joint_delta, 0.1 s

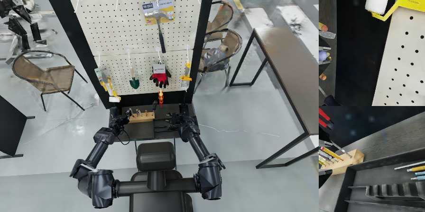R joints -18 -15 21 -83 -145 -8 -54, 561 -103 171, 50 55 -67, -86 19 -48, 36. L joints -20 37 -30 -88 64 21 7, 603 191 217, 83 -38 -40, -24 -91 35, 15. Camera -159 -25 1448, 55 -1 -84, -6 -100 -3

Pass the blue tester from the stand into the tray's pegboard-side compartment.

R519508503481449511533501 L530481517483534475496485
